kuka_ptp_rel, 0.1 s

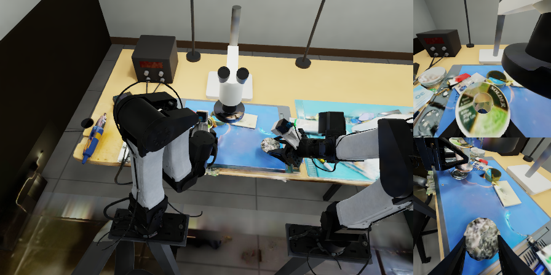R joints 3 83 23 6 -44 -53, 274 -109 41, 40 71 -58, 91 -39 14, 50. L joints -38 101 8 74 -36 -11, 309 121 58, 96 -2 -26, -3 -100 -2, 42. Camera -236 63 722, 61 5 -79, 9 -100 0

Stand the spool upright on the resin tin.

R: PTP_REL {A1 1.27, A2 2.60, A3 4.85, A4 -8.84, A5 -0.27, A6 -8.69}
R: GRIP(43.9)
L: PTP_REL {A1 4.48, A2 0.47, A3 0.88, A4 -0.62, A5 2.03, A6 0.76}
L: GRIP(0.0)
